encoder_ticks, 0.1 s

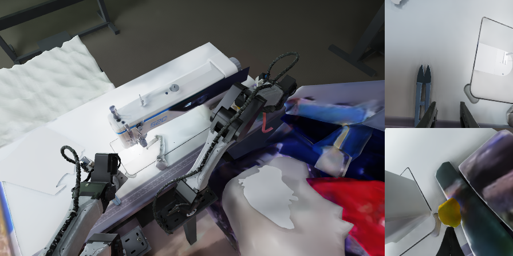R joints -80 127 94 -42 -40 -31, 189 -580 51, 67 -8 -74, -53 -75 -39, 0. L joints -38 57 27 -32 -15 -50, 207 29 63, 52 -8 -85, 21 -95 21, 30. Camera -210 -33 862, 45 -30 -84, -58 -81 -2
1141,3494,3122,1569,1596,1693,0,1619,2692,2356,1679,1881,1483,30

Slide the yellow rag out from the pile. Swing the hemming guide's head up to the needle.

1141,3494,3122,1569,1596,1693,0,1586,2670,2337,1710,2002,1336,22
